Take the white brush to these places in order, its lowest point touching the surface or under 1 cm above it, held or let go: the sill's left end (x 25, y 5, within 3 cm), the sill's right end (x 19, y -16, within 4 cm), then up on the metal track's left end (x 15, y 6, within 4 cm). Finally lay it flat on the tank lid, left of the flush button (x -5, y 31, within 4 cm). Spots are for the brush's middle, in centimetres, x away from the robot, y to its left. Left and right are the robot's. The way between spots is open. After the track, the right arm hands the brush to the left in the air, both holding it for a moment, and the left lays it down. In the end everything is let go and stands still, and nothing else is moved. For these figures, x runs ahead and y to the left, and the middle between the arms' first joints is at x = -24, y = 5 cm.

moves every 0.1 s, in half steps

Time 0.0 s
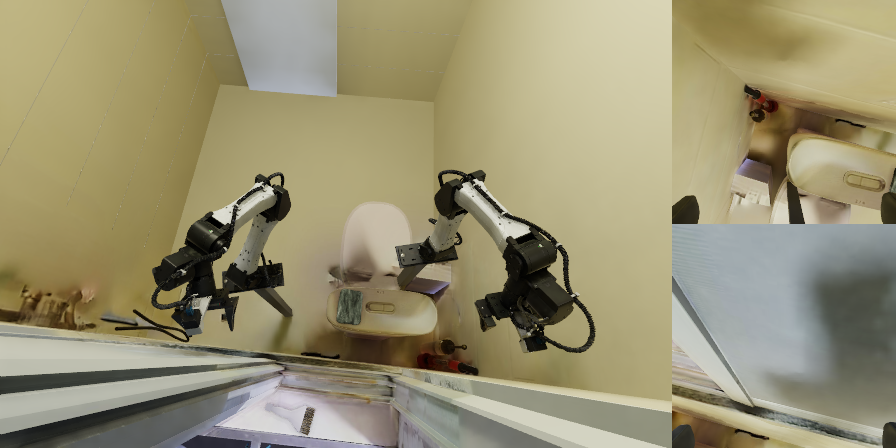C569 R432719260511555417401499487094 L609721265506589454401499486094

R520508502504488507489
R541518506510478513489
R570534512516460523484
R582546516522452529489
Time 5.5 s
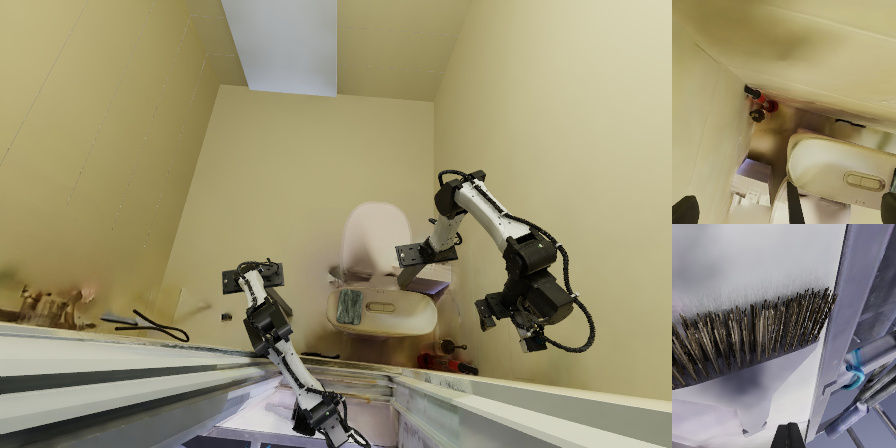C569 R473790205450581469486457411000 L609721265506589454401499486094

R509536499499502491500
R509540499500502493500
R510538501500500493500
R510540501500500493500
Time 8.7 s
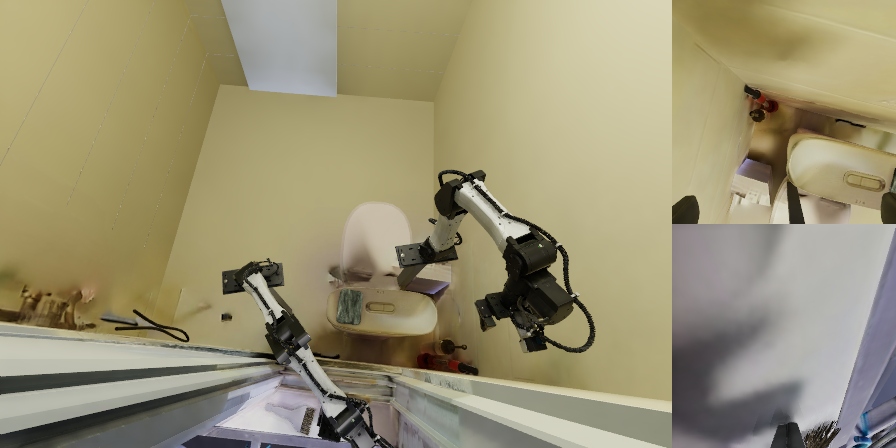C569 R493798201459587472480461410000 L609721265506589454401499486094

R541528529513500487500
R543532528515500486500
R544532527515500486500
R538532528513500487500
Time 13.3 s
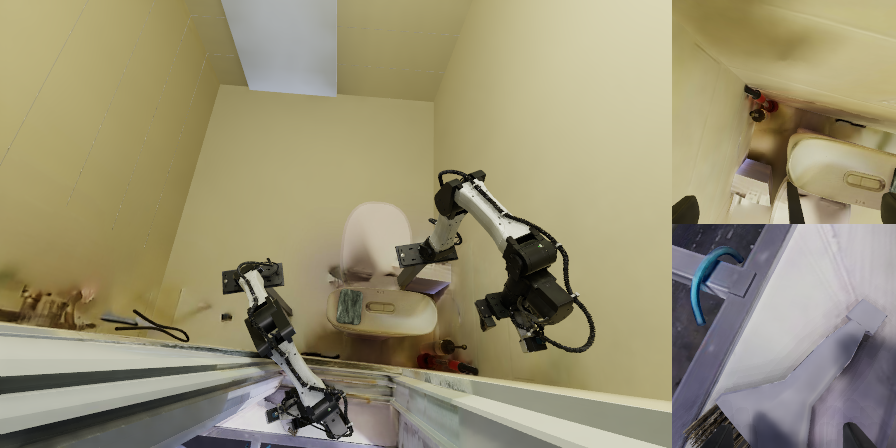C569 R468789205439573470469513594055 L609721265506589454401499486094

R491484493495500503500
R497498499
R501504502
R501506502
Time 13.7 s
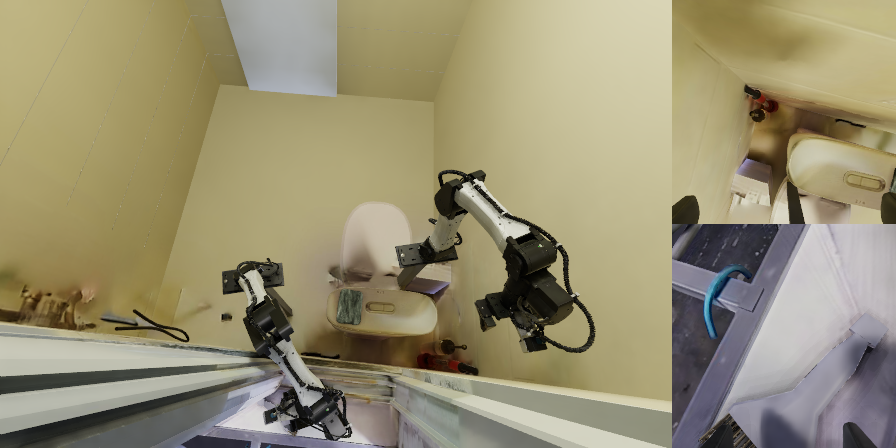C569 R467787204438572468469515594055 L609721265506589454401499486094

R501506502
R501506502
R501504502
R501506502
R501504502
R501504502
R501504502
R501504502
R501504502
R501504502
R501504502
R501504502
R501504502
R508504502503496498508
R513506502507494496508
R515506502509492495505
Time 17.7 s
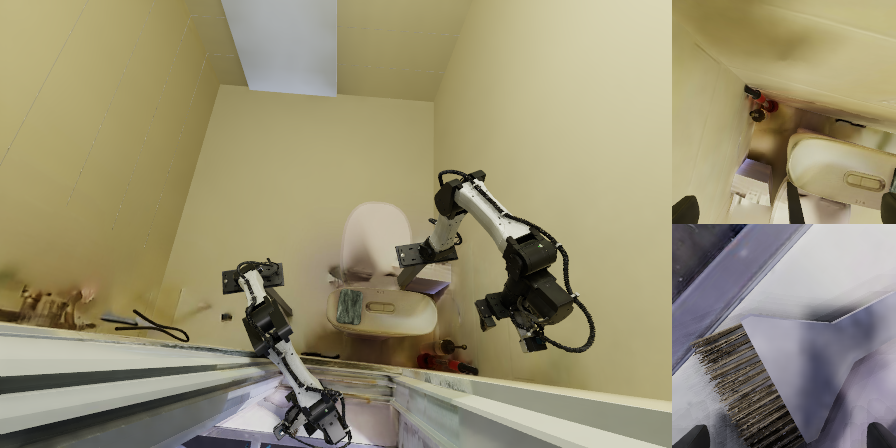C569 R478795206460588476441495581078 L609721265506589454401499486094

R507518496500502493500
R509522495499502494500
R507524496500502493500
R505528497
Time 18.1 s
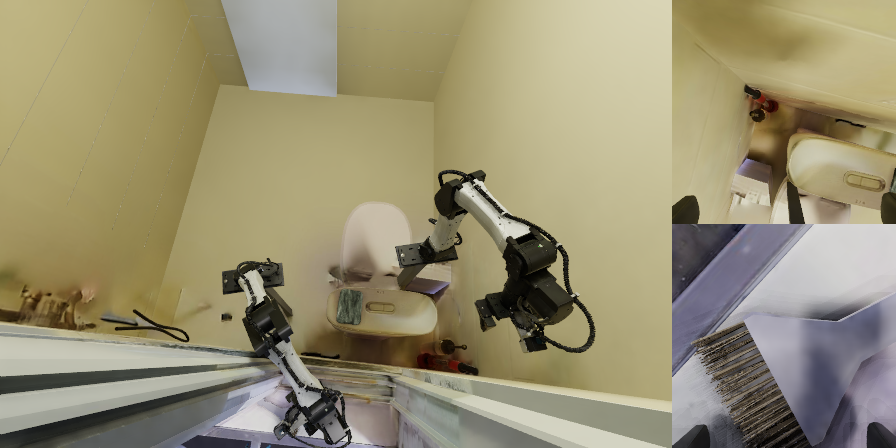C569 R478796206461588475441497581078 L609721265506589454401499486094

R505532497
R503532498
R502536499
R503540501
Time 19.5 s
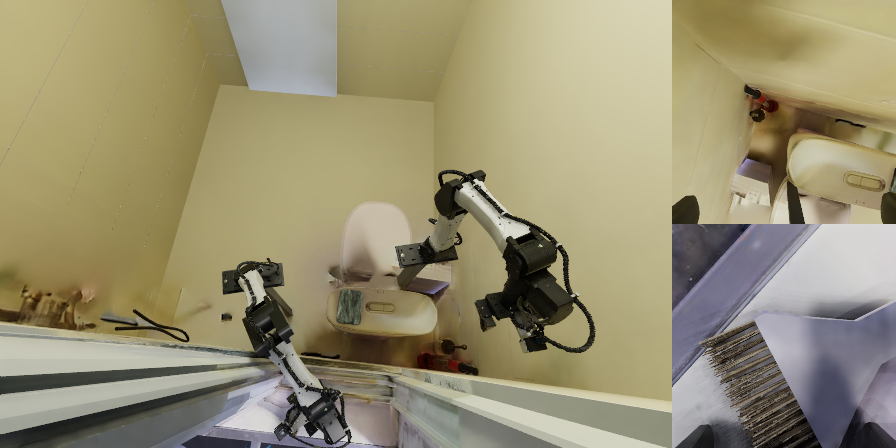C569 R479798204462588473440500580074 L609721265506589454401499486094

R500502500500500500492
R500502500500500500492
R500502500500500500492
R500502500500500500492
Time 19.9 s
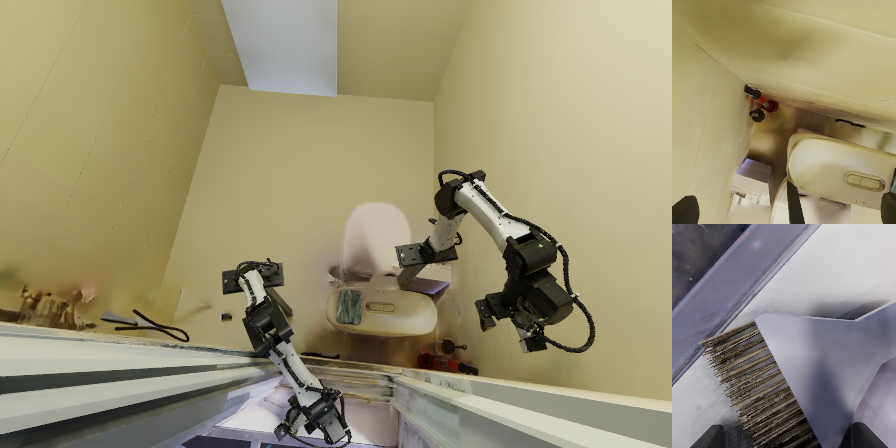C569 R479798204462588473440499580061 L609721265506589454401499486094

R500502500500500500492
R500502500500500500492
R498502501500500500492
R500502500500500500492
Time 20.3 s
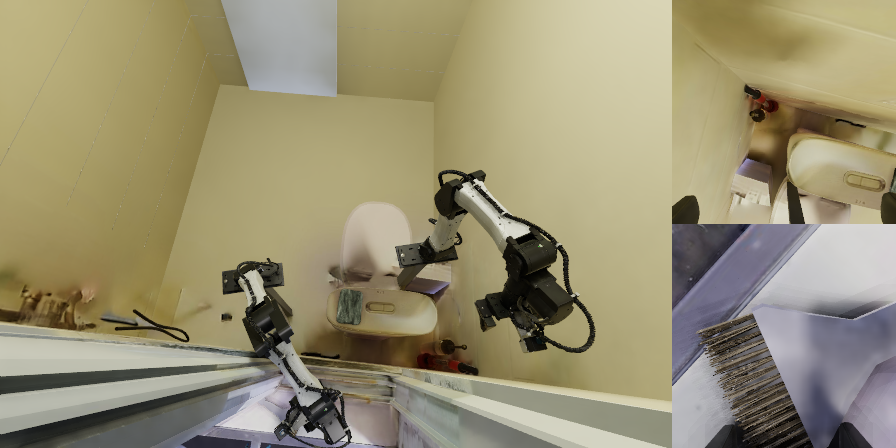C569 R479798204462588473440499580050 L609721265506589454401499486094

R500502500500500500492
R500502500500500500492
R500502500500500500492
R500502500500500500495
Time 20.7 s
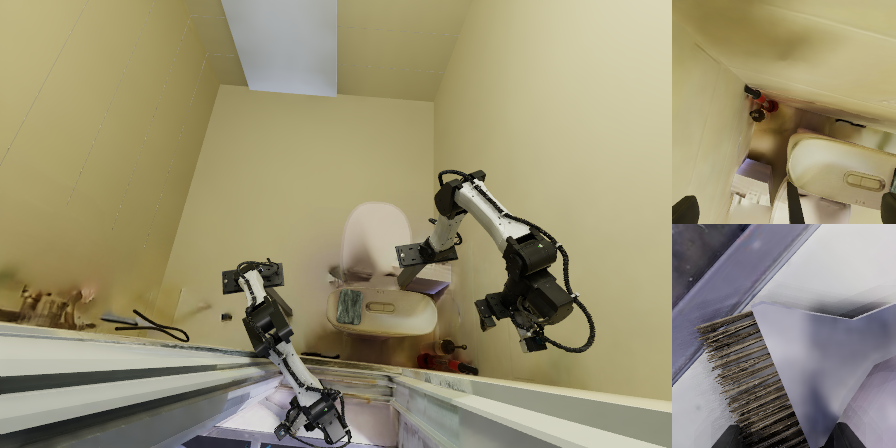C569 R479798204462588473440499580046 L609721265506589454401499486094

R500502500500500500495
R500502500500500500506
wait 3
R515474498498498497500
R530448496496496493500
R578442505504480488500
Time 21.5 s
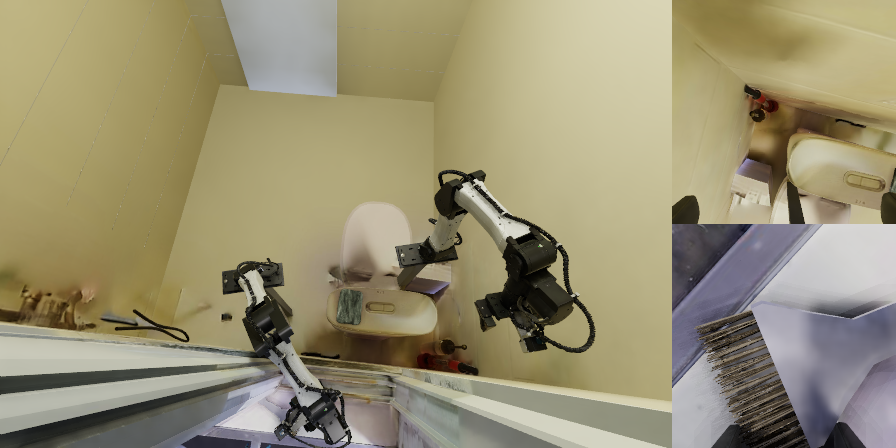C569 R480796204463589472440500580046 L609721265506589454401499486094

R619436512511466484500
R649452523516456481500
R648484537526452485500
R615520541527462491500
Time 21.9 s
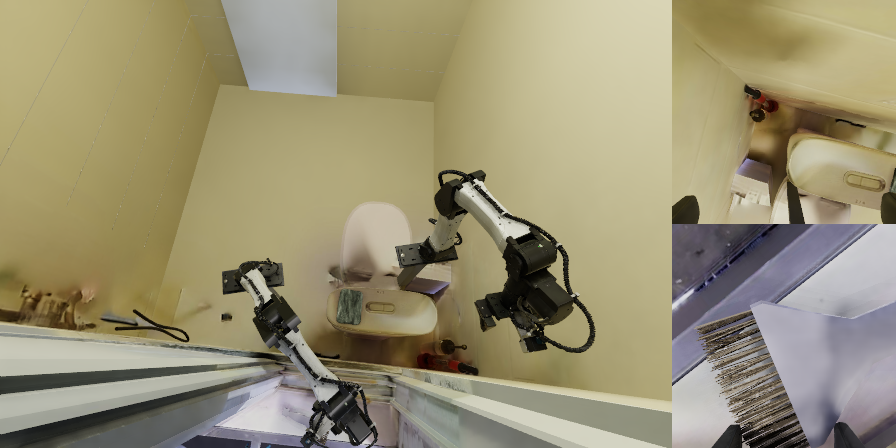C569 R500787203477591466427507568046 L609721265506589454401499486094

R587536532523472496500
R553542522516484500500
R533540513511492503500
R519530512508496502500
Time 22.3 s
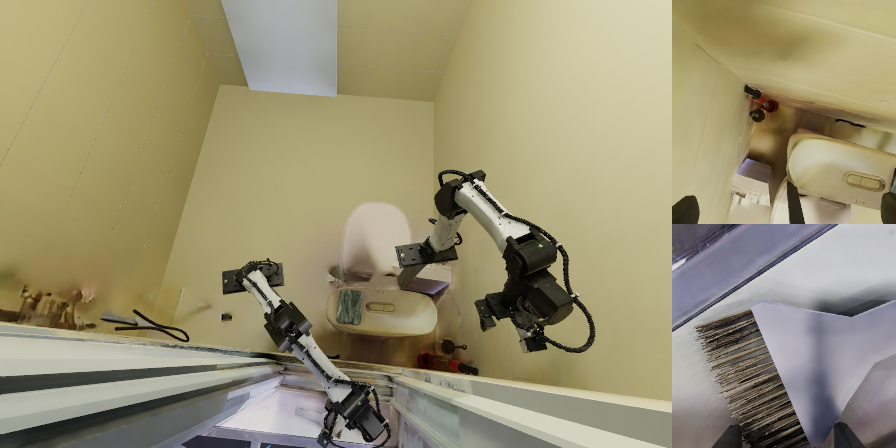C569 R510796206481594472421502561046 L609721265506589454401499486094

R513522511508496502500
R513510511505498501500
R513508511
R513506511
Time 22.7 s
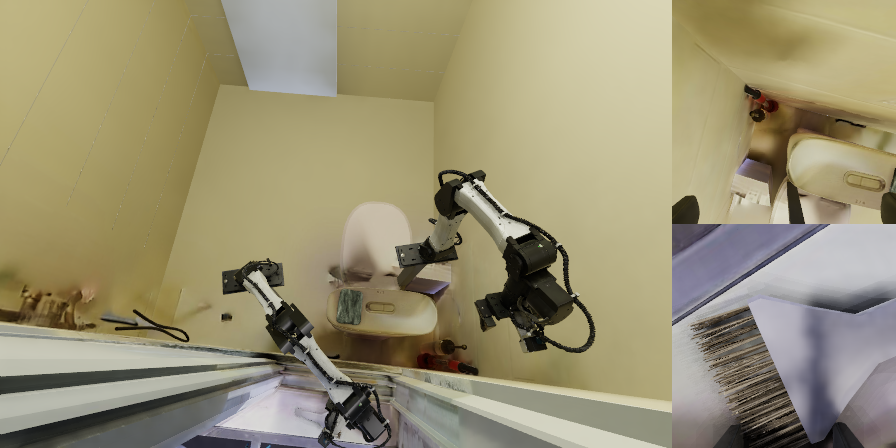C569 R510797206480594473420500561045 L609721265506589454401499486094

R512506512
R512506512
R512506512
R511506510
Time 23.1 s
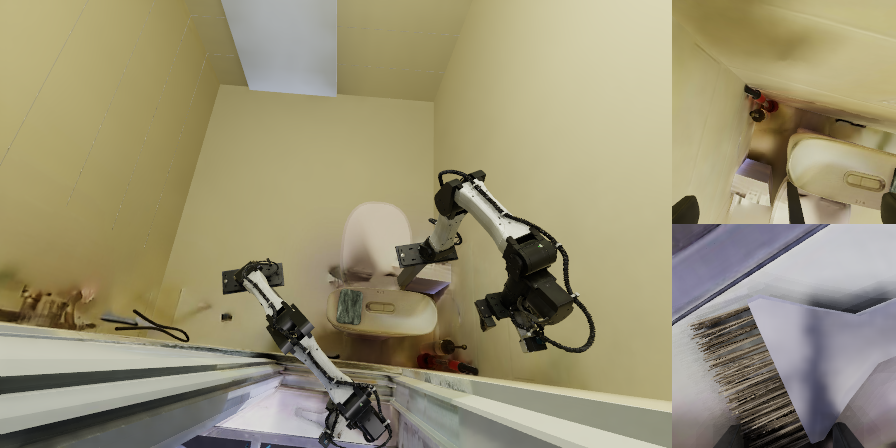C569 R510797206480594473420500560045 L609721265506589454401499486094

R511506510
R505506509
R502506508
R501506506503500498506
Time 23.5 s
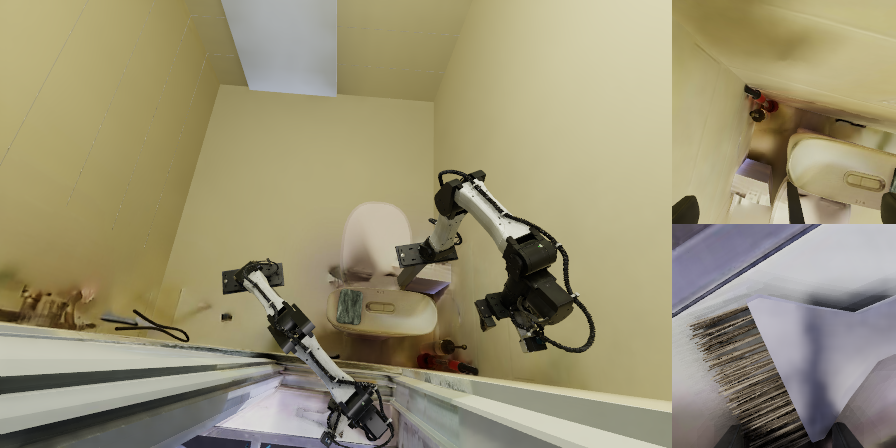C569 R511797206480594473420500560044 L609721265506589454401499486094

R500506504
R500506504
R500504504
R500504504
R499504503
R499504503
R499504503
R499504503
R499504503
R499504503
R499504503
R499504503
R499504503
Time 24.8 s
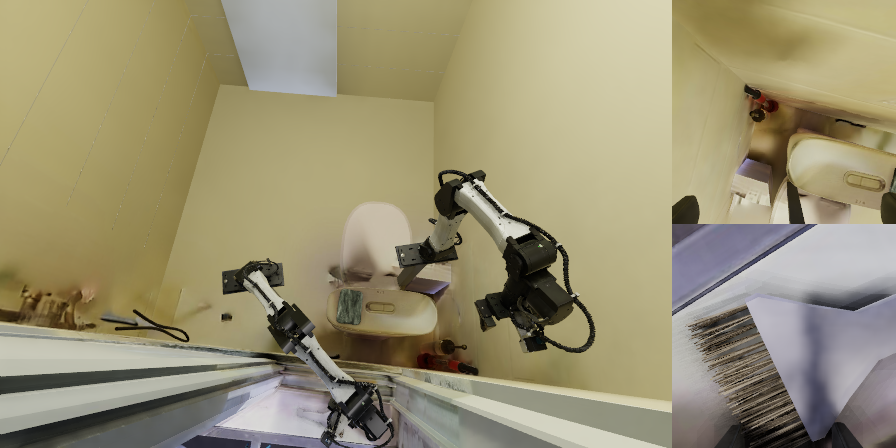C569 R511797207480594474420500560044 L609721265506589454401499486094

R497498502501500502514
R497494502
R495490499499500503506
R490492503
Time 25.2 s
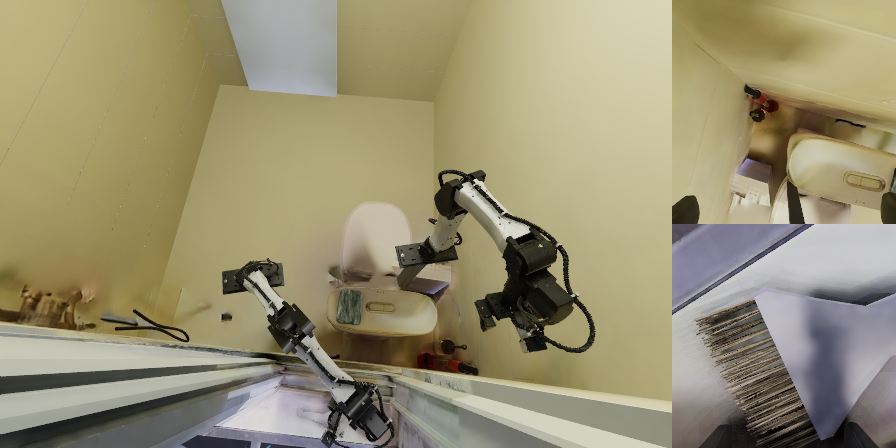C569 R512797206482595474420501560056 L609721265506589454401499486094

R490492503
R490490503
R490492503
R490492503
R493456500497498502500
R497422495495496499500
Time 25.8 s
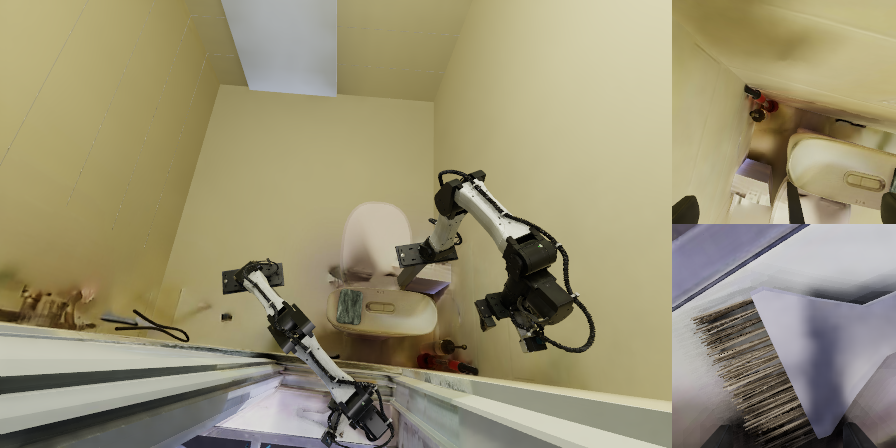C569 R512797207482595475420500559055 L609721265506589454401499486094

R489402493500468507500
R484386489505440516500
R477392477509410523500
R474398472511392526500
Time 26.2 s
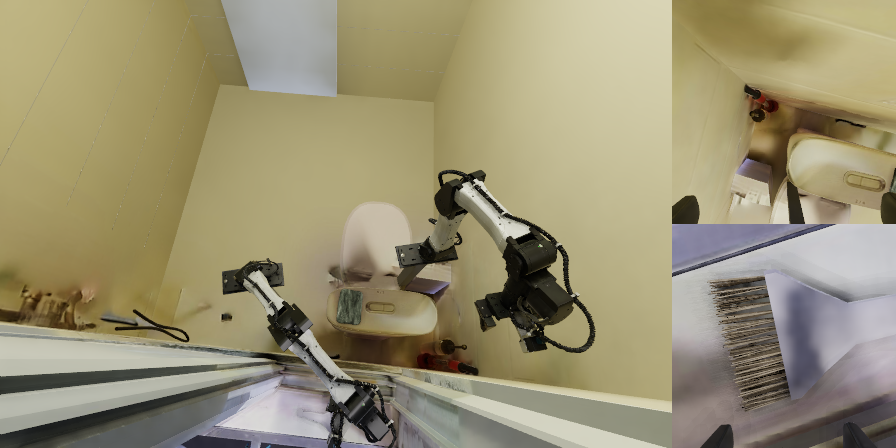C569 R511791211480596481407487533055 L609721265506589454401499486094

R464420468516380530500
R459432466519374531500
R460436461518372526500
R465442461520370525500
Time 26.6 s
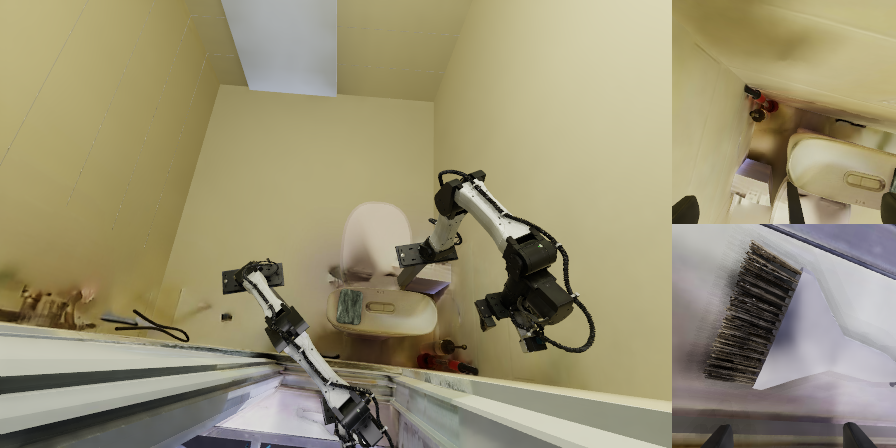C569 R505790212476596487408473472055 L609721265506589454401499486094

R466446460521368523500
R466450460520368521500
R464460459520372518500
R460466461522376517500
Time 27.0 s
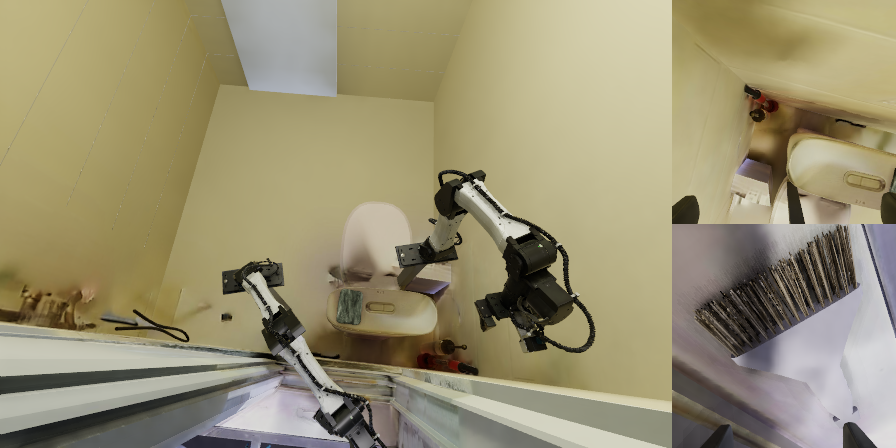C569 R498790212474596490446477419055 L609721265506589454401499486094

R463472462516404511500
R468474463509430507500
R478472467499456503500
R487470470494474501500
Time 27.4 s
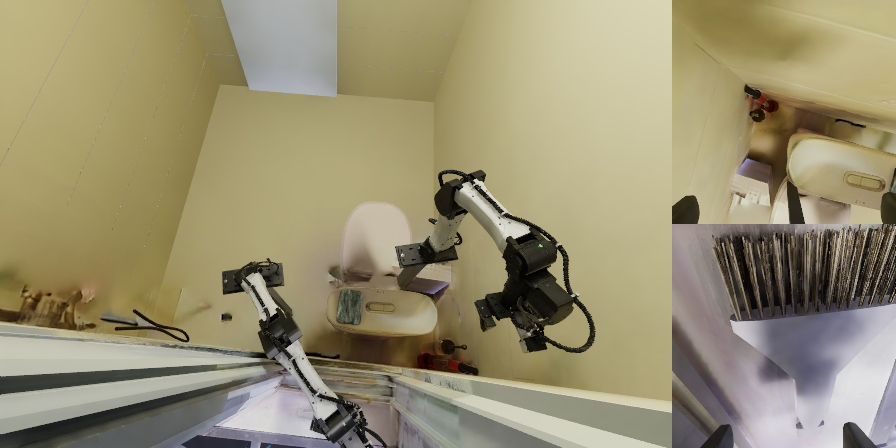C569 R493791211472596493477486404055 L609721265506589454401499486094

R494466471489486497500
R496464470486494497500
R496464470485496495500
R496464470485498495500
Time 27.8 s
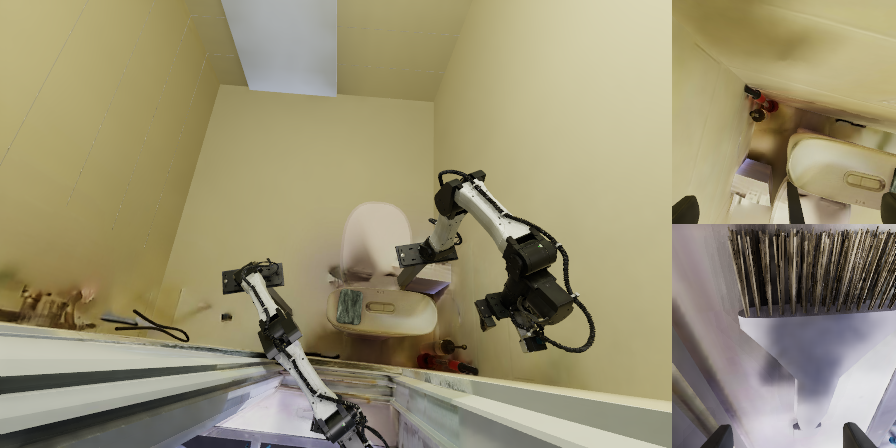C569 R493791211472596493482487403055 L609721265506589454401499486094

R496466470485500495500
R500466472485502495500
R504468476485500495500
R508470479485500495500
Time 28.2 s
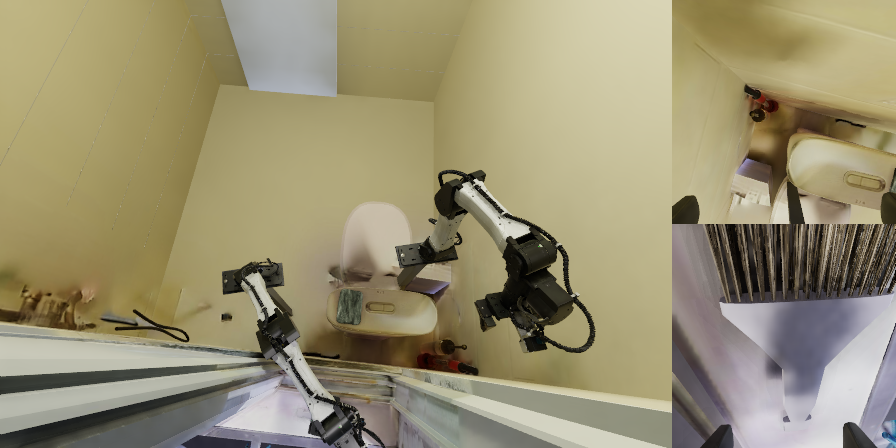C569 R492789210473596492481487403055 L609721265506589454401499486094

R509478483488500496500
R504490491493500500500
R502502496
R500508500
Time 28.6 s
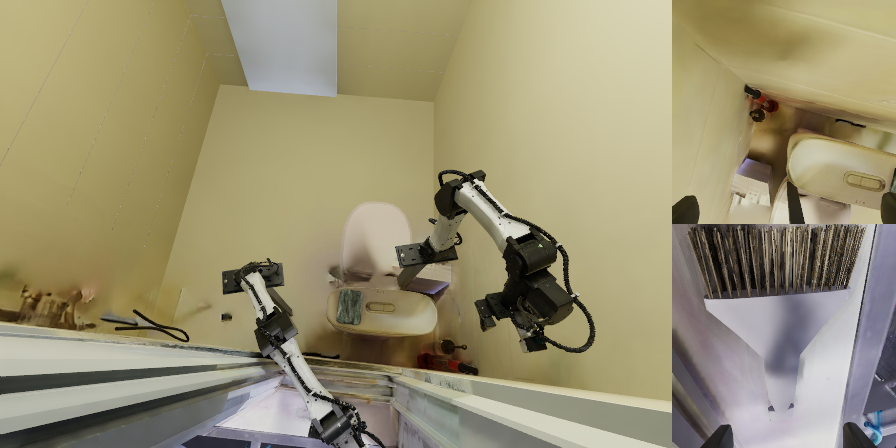C569 R492786208475596486481481404055 L609721265506589454401499486094

R501508502
R501508502
R501508502
R501508502
R501508502
R501508502
R501508502
R500508500
R500508500
R500508500
R499508503
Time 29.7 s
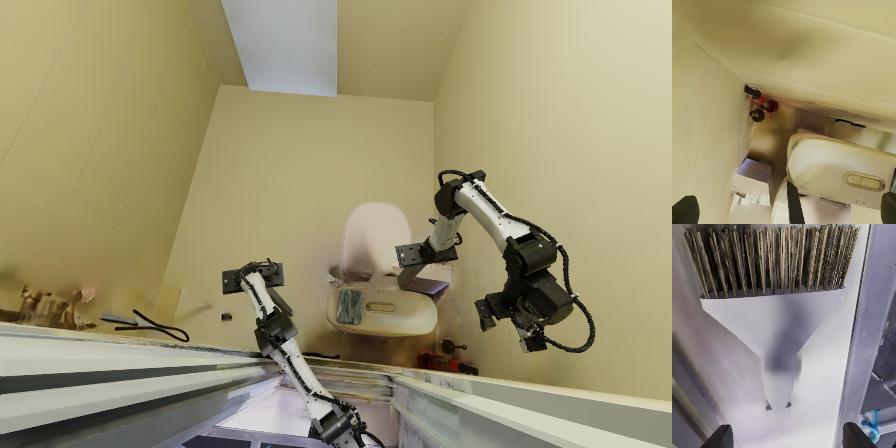C569 R492785207475596486481481404055 L609721265506589454401499486094

R499508503
R499508503
R498514501
R496520498505502501500
R496518498
R499520498
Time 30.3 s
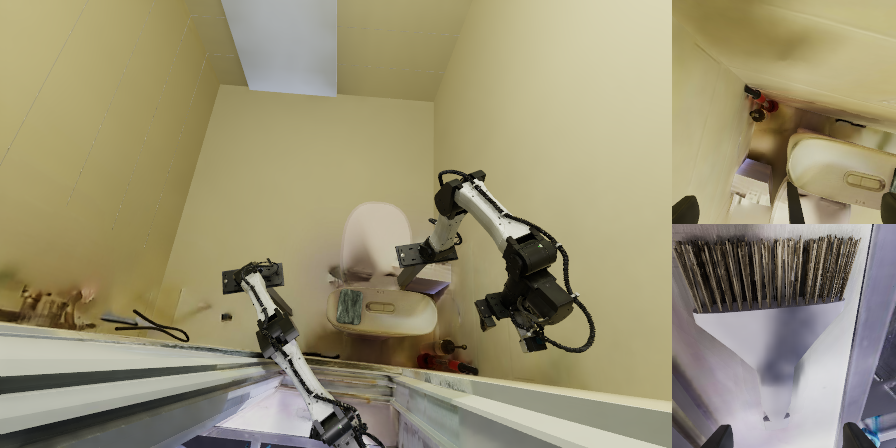C569 R493788206475596486481481404055 L609721265506589454401499486094

R493518504507502500500
R495514503507502500500
R495516503507504500500
R493518504507504500500
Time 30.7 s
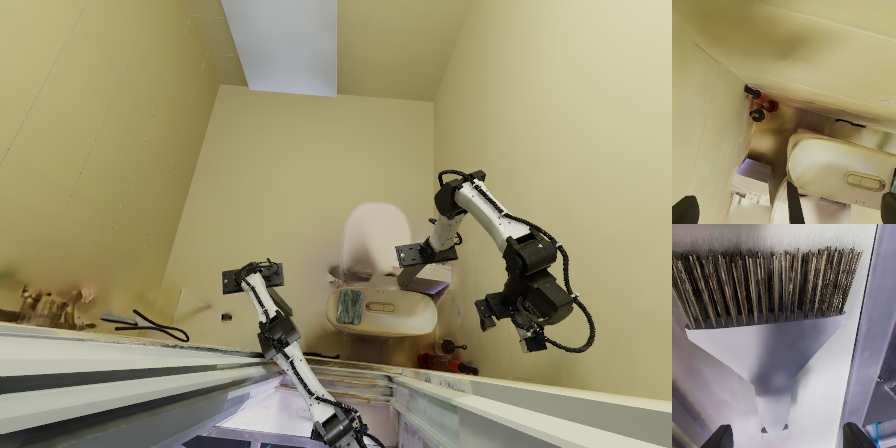C569 R494789205475596486481481404055 L609721265506589454401499486094

R489516509510504501500
R489518509510504501500
R489520509512506500500
R487518510513506502500
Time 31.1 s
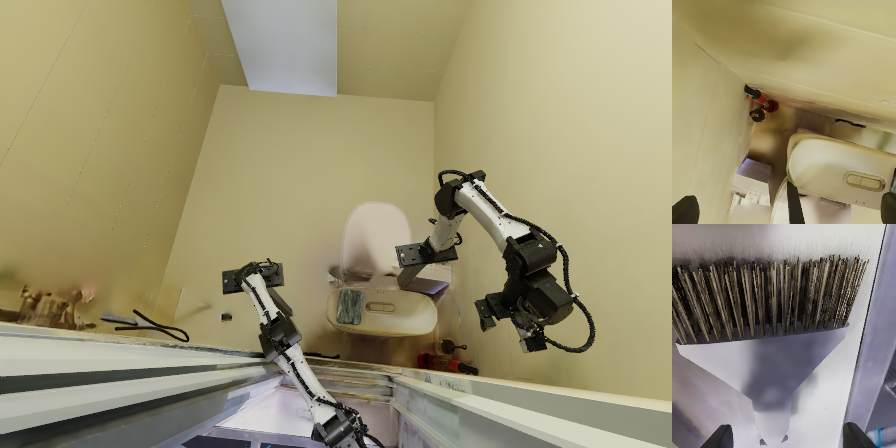C569 R494792205474596487481481404055 L609721265506589454401499486094

R487520513513506502500
R487520517513506502500
R486516520513506502500
R486520520514506501500
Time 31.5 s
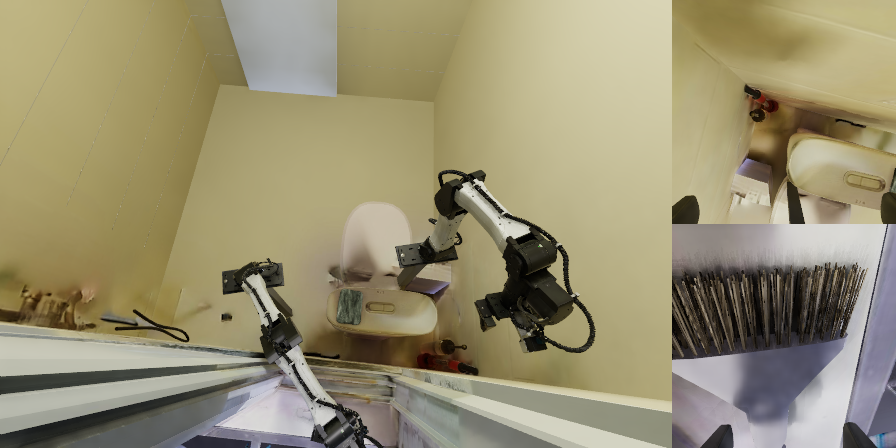C569 R494793204474596487480482404055 L609721265506589454401499486094

R486526520514506501500
R485524518514506501500
R487522517513504502500
R489524516512504500500
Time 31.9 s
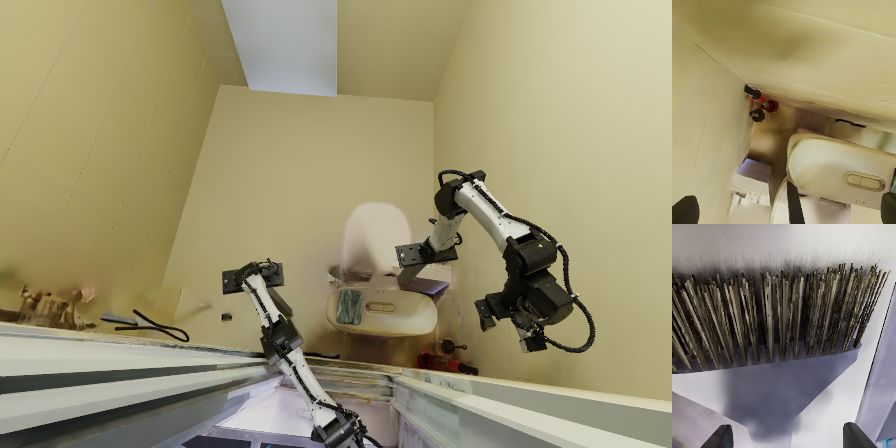C569 R493795204473596489480483404055 L609721265506589454401499486094

R490522518512504500500
R491526517510504501500
R491532517510504501500
R490534515510504501500
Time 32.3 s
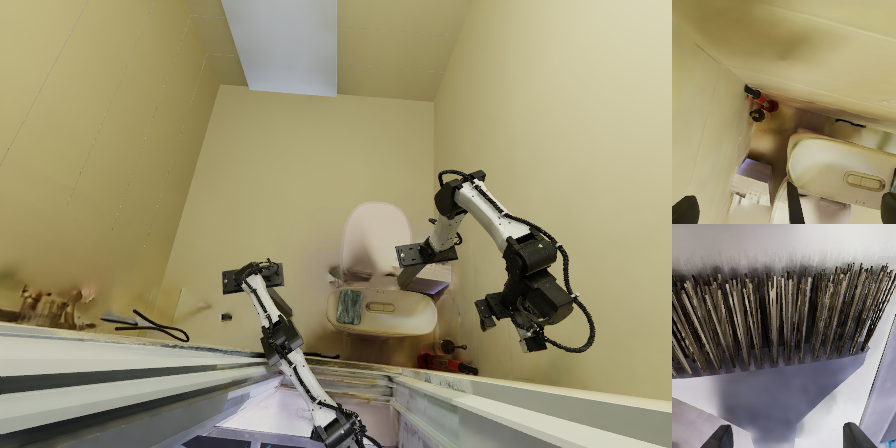C569 R493796205472596490480484403055 L609721265506589454401499486094

R492536514509504499500
R494536513508504498500
R500500500500500500500
R500500500
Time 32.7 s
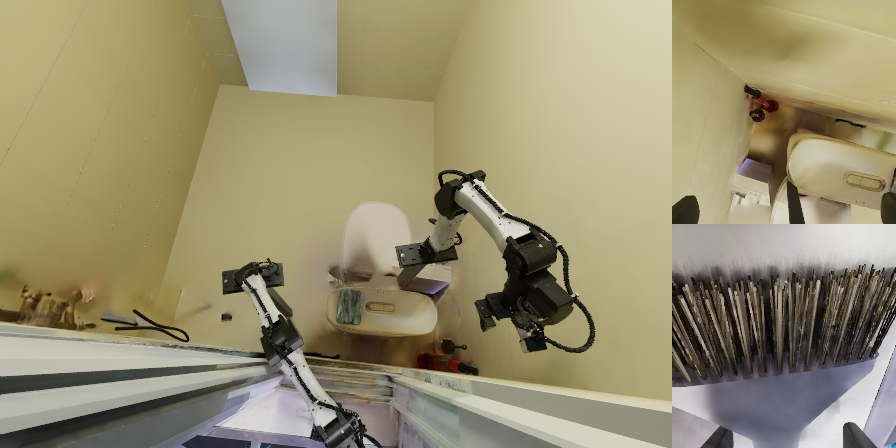C569 R493797205472596490480484403055 L609721265506589454401499486094

R502498499
hold
R497504507
R495506510
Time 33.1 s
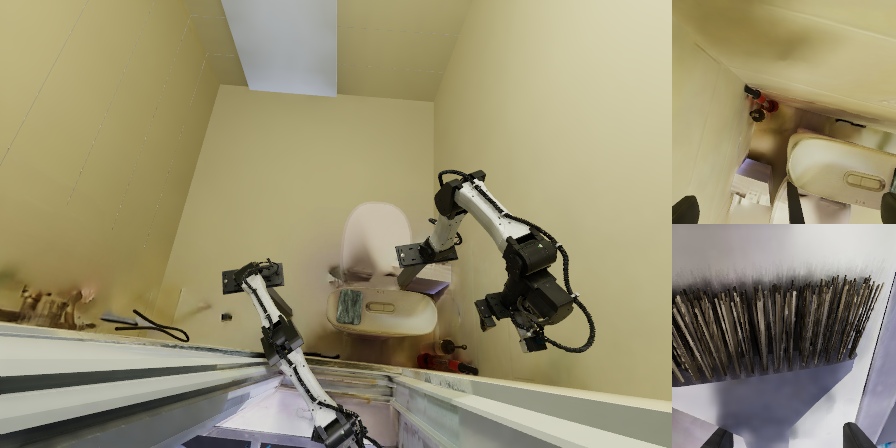C569 R494796204474596488479482404055 L609721265506589454401499486094

R495508510
R492520514507500503488
R490534515510500505488
R490534515510500505482
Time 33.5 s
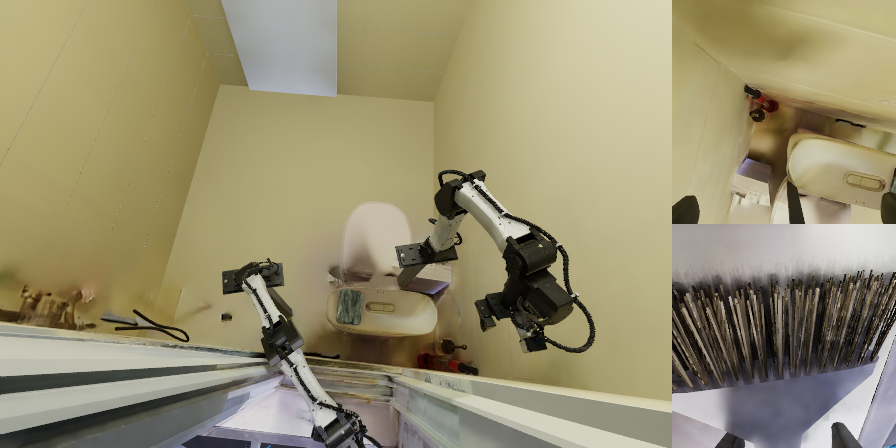C569 R493797204473596489480483404041 L609721265506589454401499486094

R495524510507500503488
R495524510507500503494
R495522508507500503500
R495522508
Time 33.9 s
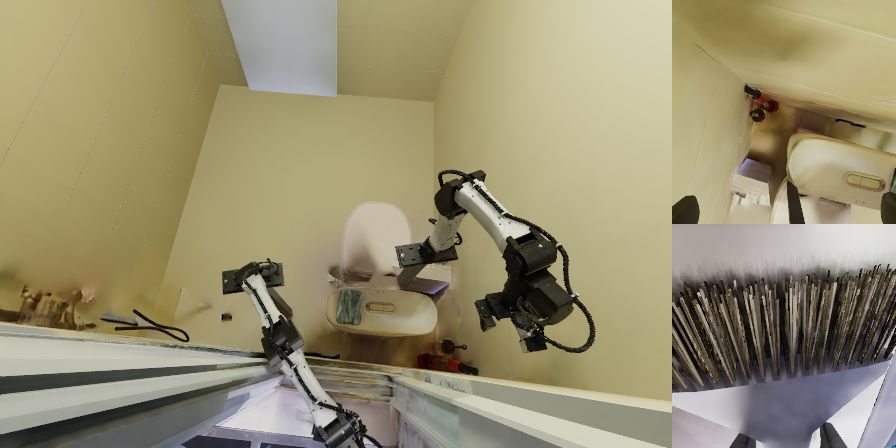C569 R493797205472596490480484403032 L609721265506589454401499486094

R495522508
R495522508504500502467
R495522508504500502467
R495520508505500501479
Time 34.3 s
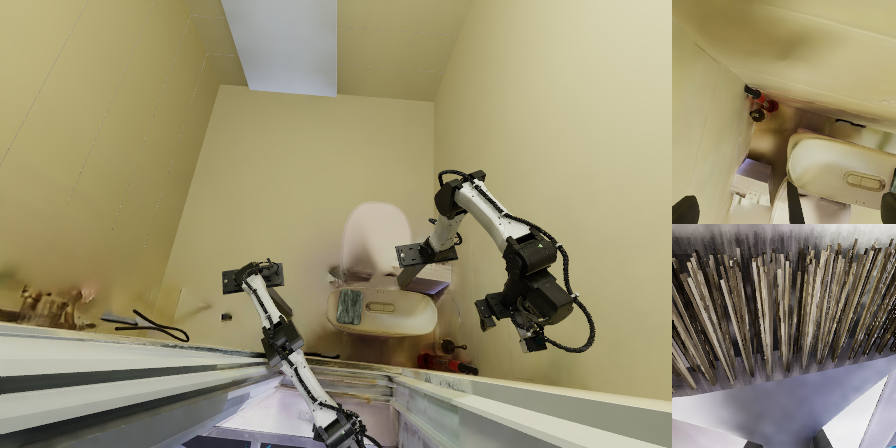C569 R493797205472595490480484403021 L609721265506589454401499486094

R495520508505500501479
R495520508505500501479
R509468499495500491490
R522414494487498482490
R568394485479494454490
R615372478470490427490
R649356472461486404490
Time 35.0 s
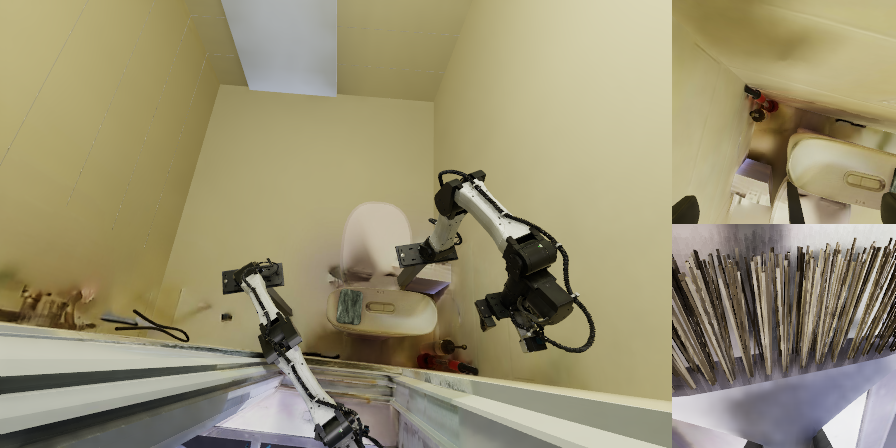C569 R498793205485598487477484404021 L609721265506589454401499486094

R673352466454484392490
R675368472456482396490
R670382477459482404490
R638430492471486429490
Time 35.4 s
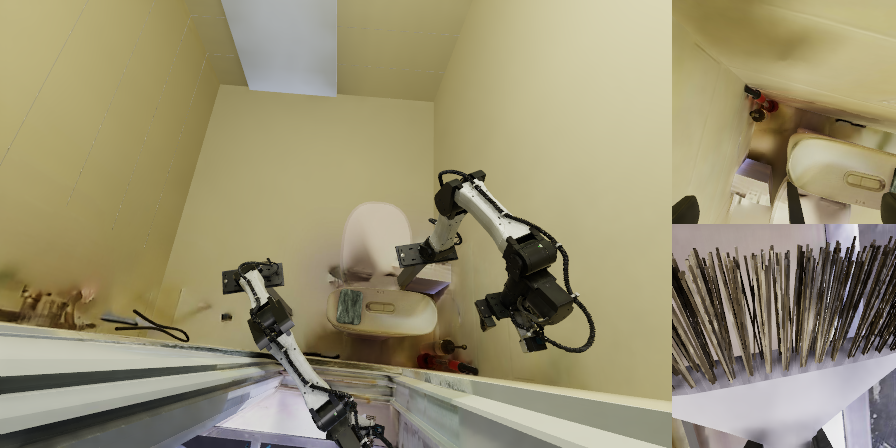C569 R516786204522594475476481405021 L609721265506589454401499486094

R603464504482488450490
R562482507491492473490
R534492506495494487490
R525490499495496491490
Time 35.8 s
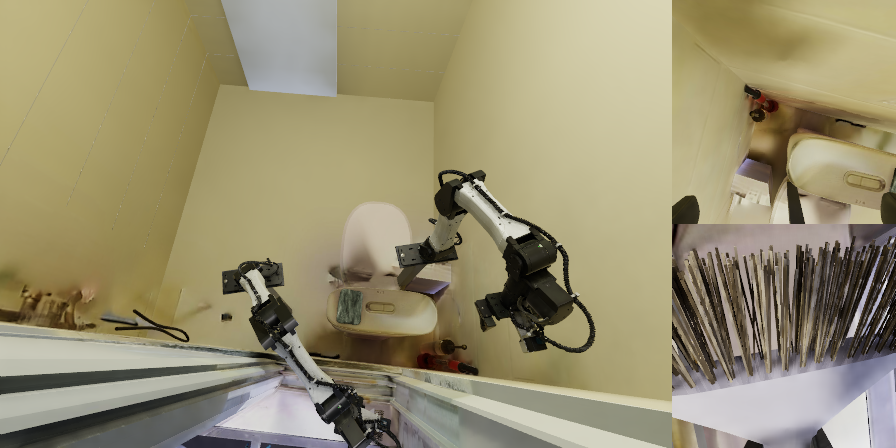C569 R521789206529593476477482404021 L609721265506589454401499486094

R522500498498498492490
R522498498497496490490
R522494498495496491490
R522494498495498491490
R522492498495498491490
R522494498497498490490
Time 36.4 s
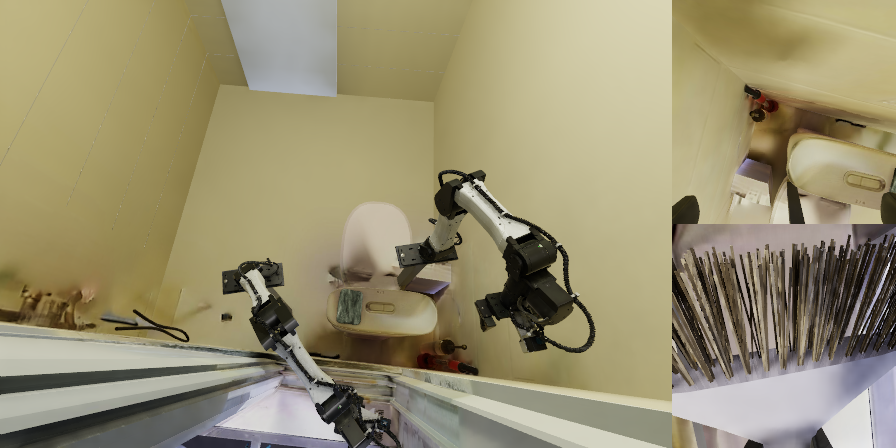C569 R522790206529593476477482404021 L609721265506589454401499486094

R522494498495498491490
R521494499497498490490
R519494500498498492490
R513494502499498494490
